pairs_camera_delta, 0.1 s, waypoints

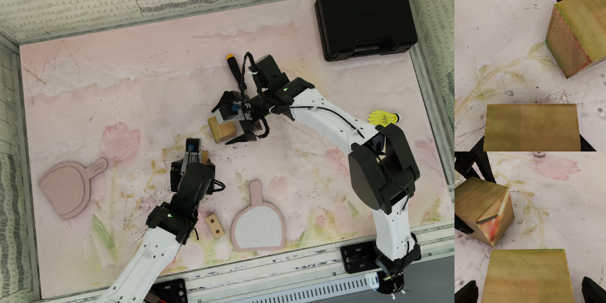R -11 -67 810, -81 39 45, -37 -92 13, 91. L -80 29 800, 5 -52 85, 100 7 -1, 59. Camera 832, 0 -15 -99

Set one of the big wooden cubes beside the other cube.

R: position x=+0 y=+3 z=+4 rotation rx=-1.0 ry=+0.8 rz=+0.7 | L: position x=-2 y=+1 z=+2 rotation rx=-0.6 ry=-0.1 rz=+0.0 grip=-40
